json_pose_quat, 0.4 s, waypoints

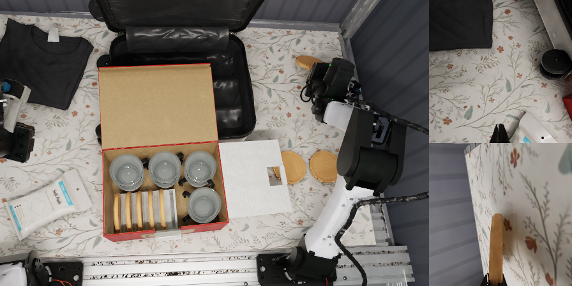R 558 -429 48, 84 -16 -51, -50 9 -86, 7. L 292 306 182, 54 -15 -83, -26 -97 1, 0. Camera 1 7 886, 35 -13 -93, -4 -99 12
{"right": {"position": [0.558, -0.429, 0.048], "rotation": [0.314, -0.557, 0.668, -0.381], "gripper": 0.007}, "left": {"position": [0.292, 0.306, 0.182], "rotation": [0.041, 0.948, -0.125, 0.290], "gripper": 0.000}}

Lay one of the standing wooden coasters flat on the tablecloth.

{"right": {"position": [0.570, -0.432, 0.050], "rotation": [0.336, -0.546, 0.655, -0.399], "gripper": 0.000}, "left": {"rotation": [0.041, 0.948, -0.125, 0.291]}}
